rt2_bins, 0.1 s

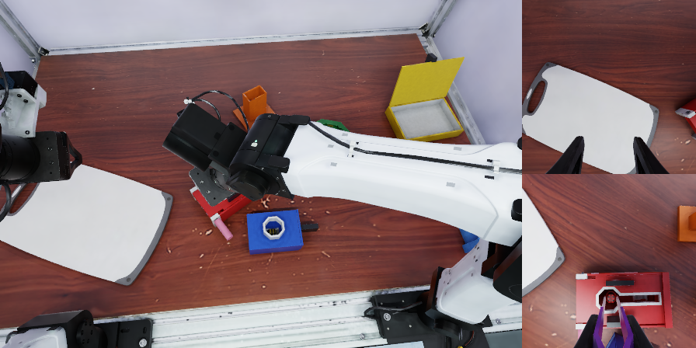R 260 63 128, 44 26 -86, 53 -85 1, 24. L 273 307 197, 47 -1 -88, 0 -100 1, 47. Camera 10 11 617, 44 -5 -90, -9 -100 0

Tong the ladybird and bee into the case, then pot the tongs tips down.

0 128 128 132 128 128 128 203 128 128 128 128 128 128 128
